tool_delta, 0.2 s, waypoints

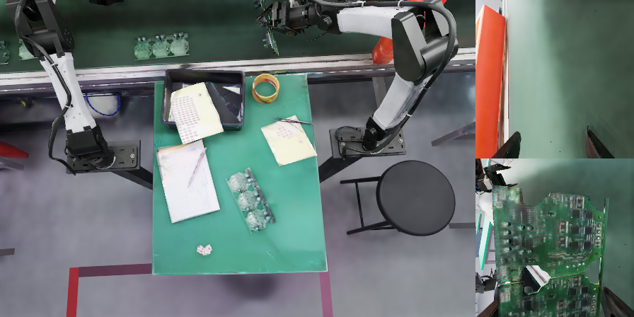R 80 791 606, -81 54 24, 59 75 30, 82. L -407 848 783, 71 61 36, -14 62 -77, 57. Camera 889, -1 97 23, 100 1 0

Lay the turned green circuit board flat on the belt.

R475433492534487508489 L573479554508520516501
